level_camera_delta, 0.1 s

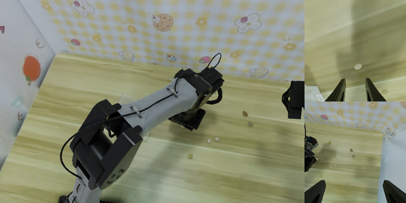R 302 413 183, 5 88 47, 100 -1 -8, 92. L 66 679 229, -2 100 -1, 87 2 -49, 34. Camera 723, -5 91 41, 100 5 0

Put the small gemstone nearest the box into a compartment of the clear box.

L503506498499499500499
